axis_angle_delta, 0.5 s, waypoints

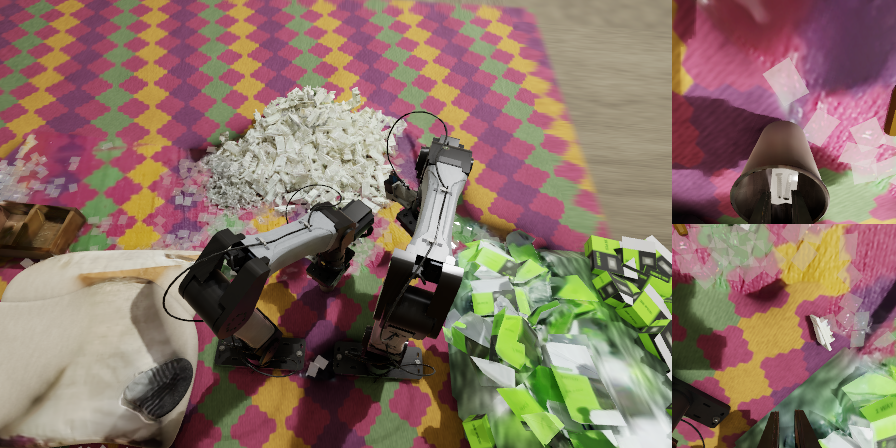R 241 -197 173, -1 0 -100, 65 -76 -1, 11. L 171 -12 58, -3 0 -100, 86 -52 -2, 13. Camera -179 -30 907, 51 1 -86, 7 -100 2

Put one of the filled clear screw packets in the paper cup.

right position: 0.0 0.0 0.0; gripper: 1.1
left position: 1.4 0.4 3.5; rotation: -0.51 -0.85 -0.07 7.7; gripper: 2.8
